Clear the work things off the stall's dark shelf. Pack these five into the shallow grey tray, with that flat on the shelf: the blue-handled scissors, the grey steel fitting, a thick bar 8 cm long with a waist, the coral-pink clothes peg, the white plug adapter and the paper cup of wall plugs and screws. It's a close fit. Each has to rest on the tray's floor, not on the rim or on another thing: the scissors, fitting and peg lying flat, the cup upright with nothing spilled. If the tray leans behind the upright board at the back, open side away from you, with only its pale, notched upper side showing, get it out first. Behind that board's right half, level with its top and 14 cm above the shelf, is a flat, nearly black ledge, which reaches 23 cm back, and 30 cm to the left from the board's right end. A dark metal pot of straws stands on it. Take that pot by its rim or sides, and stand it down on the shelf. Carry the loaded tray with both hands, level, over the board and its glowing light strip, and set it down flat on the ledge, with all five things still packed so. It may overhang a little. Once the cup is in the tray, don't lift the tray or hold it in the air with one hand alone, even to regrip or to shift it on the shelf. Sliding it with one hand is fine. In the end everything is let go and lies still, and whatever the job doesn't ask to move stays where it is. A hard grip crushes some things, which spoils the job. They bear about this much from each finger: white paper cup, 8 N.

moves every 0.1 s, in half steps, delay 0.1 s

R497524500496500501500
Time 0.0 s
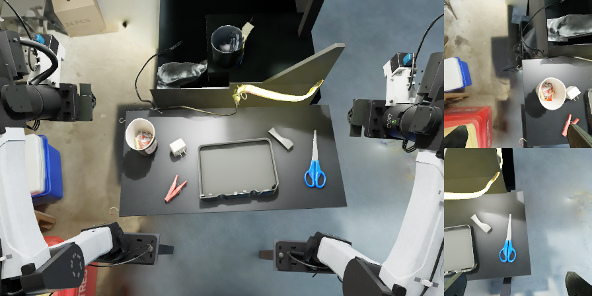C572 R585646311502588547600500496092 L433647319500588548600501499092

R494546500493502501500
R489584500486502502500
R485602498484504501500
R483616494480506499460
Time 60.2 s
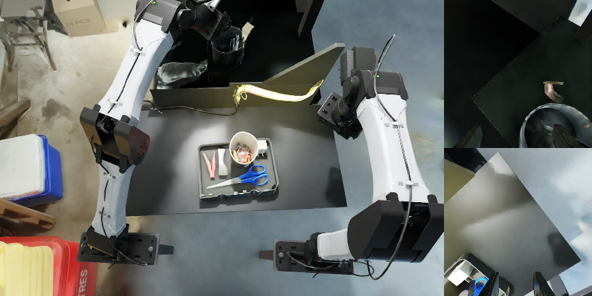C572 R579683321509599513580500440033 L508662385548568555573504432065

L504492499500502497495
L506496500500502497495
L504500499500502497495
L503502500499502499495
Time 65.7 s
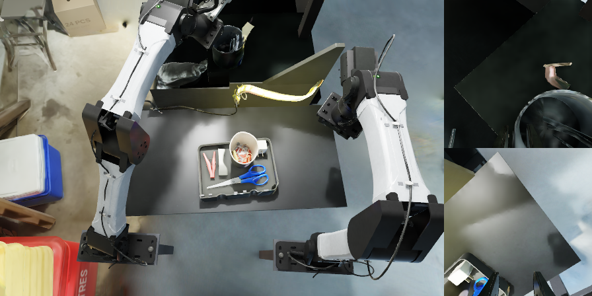C572 R579683321509599513580500440033 L508671383547574548572499431014

L501496501503500500491
L501498501500500500494
L501498501500500500495
L501498501500500500495
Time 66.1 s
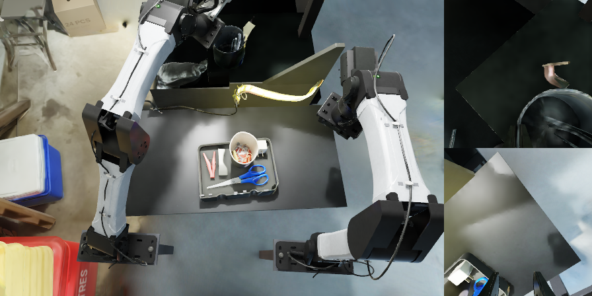C572 R579683321509599513580500440033 L508670383547574548572499431005

L500490500503500500495
L500480500506500497495
L500456500512500495495
L500434497516500494495
L483422461514500495495
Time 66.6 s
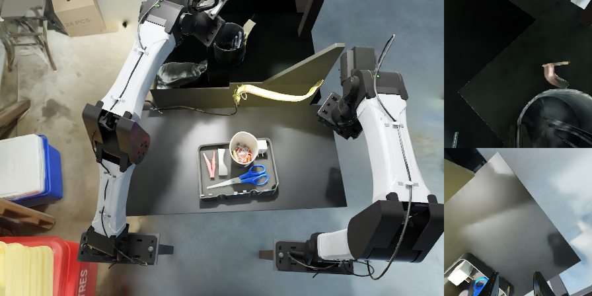C572 R579683321509599513580500440033 L508669384548572550572500431005

L469406428513500493495
L444398394509500495495
L430400385509500495495
L414428386506500495495
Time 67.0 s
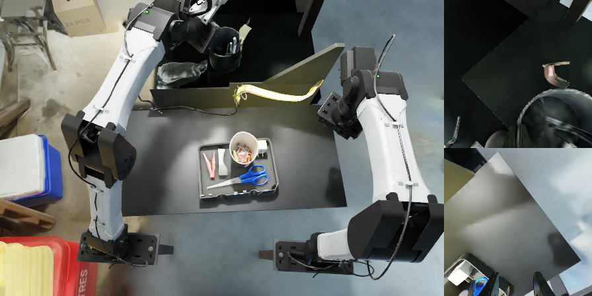C572 R579683321509599513580500440033 L503662374548571551572501431005

L408462391502500496495
L407494396499500496495
L408510400497502497495
L411524403497504497495
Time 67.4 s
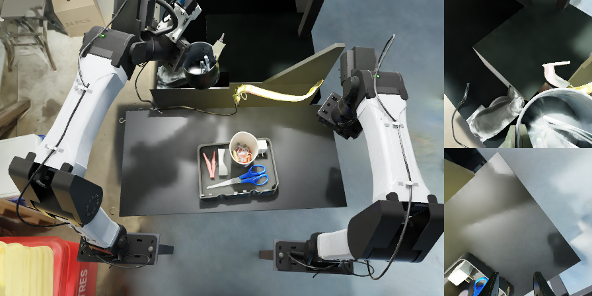C572 R579683321509599513580500440033 L488657357548571551574499433005

L412534407499506496495
L416548412500506494495
L420558416500508494495
L425568422499508496495
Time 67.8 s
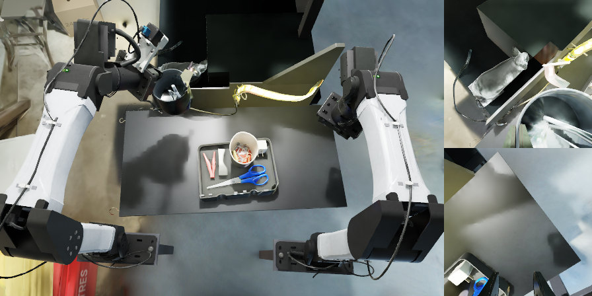C572 R579683321509599513580500440033 L471665343547573550575496434005

L431574428500510497495
L435582432502510496495
L438586435502510496495
L446590441502512496495
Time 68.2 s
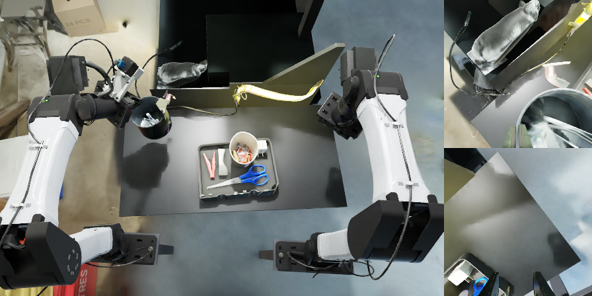C572 R579683321509599513580500440033 L456679333547574547576493435005

L454592447502512496495
L475580461504512496495
L493572471504510496495
L506562480500510494495
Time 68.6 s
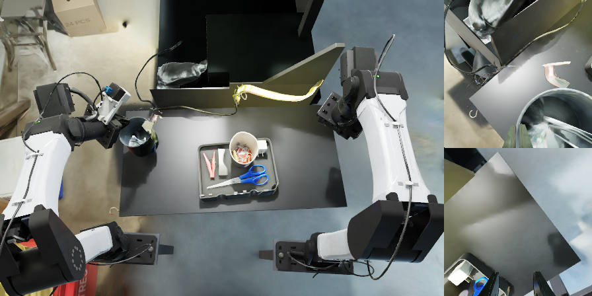C572 R579683321509599513580500440033 L447693327548574547575494434005

L509558481497506494495
L508548485497504494495
L509542483496502493495
L509532483496502493495
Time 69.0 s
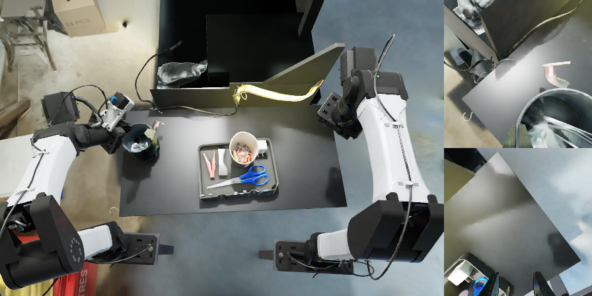C572 R579683321509599513580500440033 L447701326549574546573495432005

L509526483496502493495
L508516485499502493495
L508512485499500493495
L508510485496500493495
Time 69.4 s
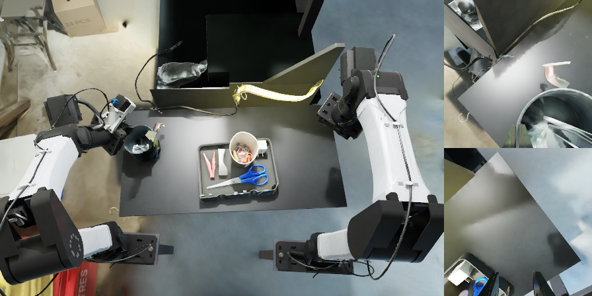C572 R579683321509599513580500440033 L447704326549574546573495431005

L508510485496500493495
L508508485496500493495
L508508488497500494495
L505502493
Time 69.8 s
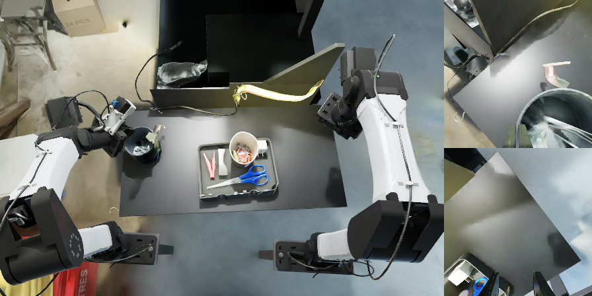C572 R579683321509599513580500440033 L448705325550574545572493431005

hold
hold
hold
hold
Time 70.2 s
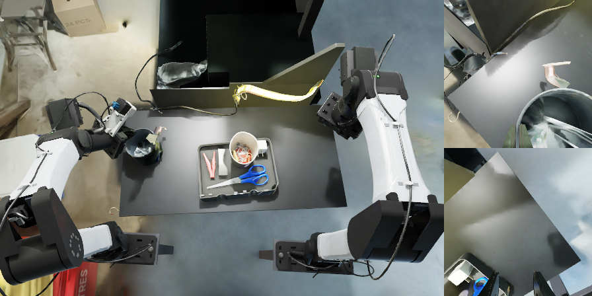C572 R579683321509599513580500440033 L448705324551573545572491431005

L500498500501500501523
L500498500501500501523
L499498501501500501516
hold
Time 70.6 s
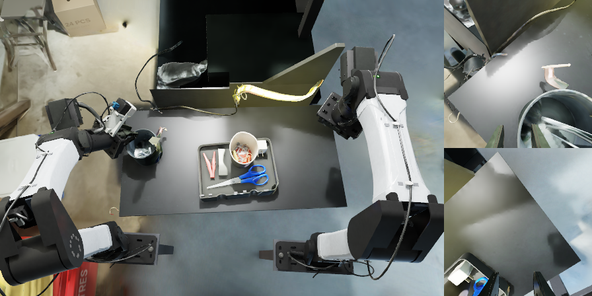C572 R579683321509599513580500440033 L448705324552573545572492431027

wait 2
R482506492507490502500 L497488500506500503500
R464510482515478502500 L499474501510500505500
R434522463531458504491 L499450501520500506500
R406530454542442505491 L499434501525500510500
